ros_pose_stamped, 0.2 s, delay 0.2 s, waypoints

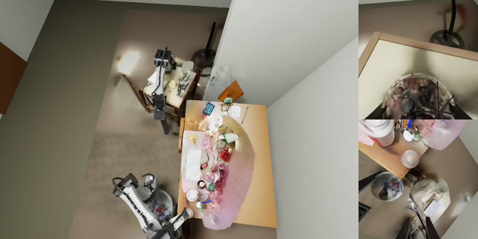R 192 -447 214, 34 -8 -94, 63 -72 29, 21. L 42 808 -101, 7 78 -62, 100 -9 -1, 65. Camera 193 -210 1236, -3 33 -94, 100 8 0
right_pose: {position: {x: 0.1922, y: -0.4468, z: 0.2138}, orientation: {x: 0.915, y: 0.362, z: 0.146, w: 0.099}}
right_gripper: {position: 0.0206}
left_pose: {position: {x: 0.0416, y: 0.8076, z: -0.1015}, orientation: {x: -0.668, y: -0.606, z: -0.318, w: 0.294}}
left_gripper: {position: 0.0646}

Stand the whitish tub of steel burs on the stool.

right_pose: {position: {x: 0.1923, y: -0.4468, z: 0.2141}, orientation: {x: 0.914, y: 0.367, z: 0.143, w: 0.099}}
right_gripper: {position: 0.0202}
left_pose: {position: {x: 0.0415, y: 0.8069, z: -0.1072}, orientation: {x: -0.669, y: -0.610, z: -0.314, w: 0.288}}
left_gripper: {position: 0.0588}
